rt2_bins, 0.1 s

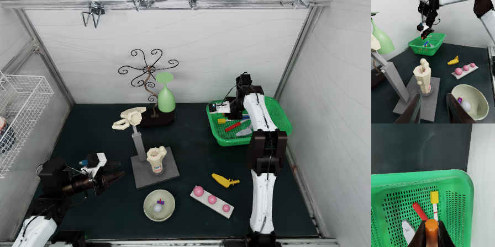R 542 -257 147, 40 27 -87, 90 5 43, 16. L 214 160 225, 49 -85 -19, -87 -49 -5, 38. Camera -140 -65 878, 65 0 -76, -1 -100 0

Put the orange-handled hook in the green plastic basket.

0 129 127 127 127 128 128 255 128 128 128 128 128 128 149
